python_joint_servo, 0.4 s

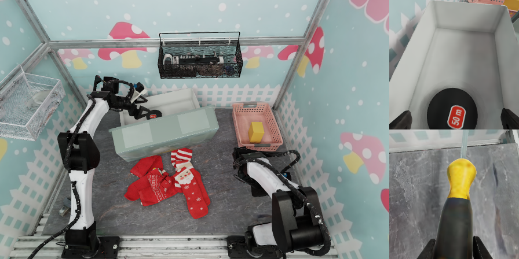R joints 9 80 45 -63 39 106, 193 -379 99, -2 -64 -77, -100 6 -3, 35. L joints -4 138 134 -49 50 46, 570 148 195, 34 -78 -52, -91 -41 2, 87. Camera -120 -78 881, 62 0 -78, 0 -100 0
right.servo_j([0.159, 1.391, 0.777, -1.099, 0.686, 1.851])
right.gripper.move(0.035)
left.servo_j([-0.062, 2.416, 2.338, -0.858, 0.876, 0.798])
left.gripper.move(0.087)

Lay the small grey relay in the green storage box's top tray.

right.servo_j([0.402, 1.022, 0.789, -1.252, 0.628, 1.321])
right.gripper.move(0.022)
left.servo_j([0.132, 2.058, 2.046, -0.815, 0.931, 0.791])
left.gripper.move(0.086)
